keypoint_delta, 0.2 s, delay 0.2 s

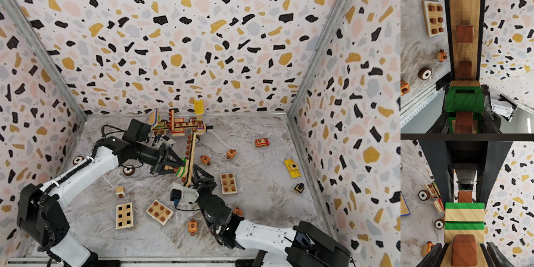R -47 685 385, -40 -3 92, 44 -88 17, 54. L -91 666 398, 89 44 -13, 46 -87 17, 31. Camera 907, -2 77 63, 100 3 0

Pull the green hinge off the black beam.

R496502506500494501497502499 L500500500486527495514473506
